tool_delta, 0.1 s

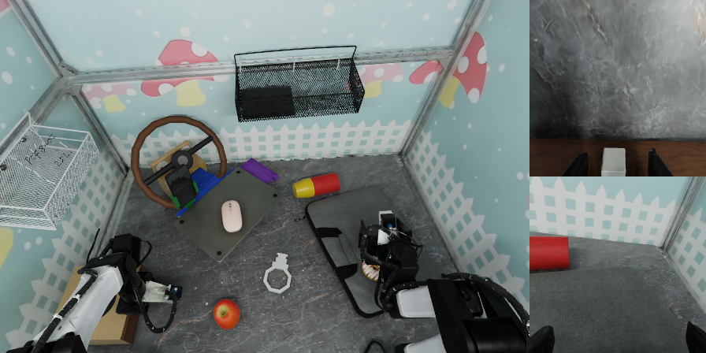R 318 743 429, 10 17 98, 98 -18 -6, 92. L -363 809 233, -11 99 0, 2 0 -100, 43. Camera 861, -3 77 64, 100 3 0

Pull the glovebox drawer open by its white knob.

R500500500 L500496505501501500501
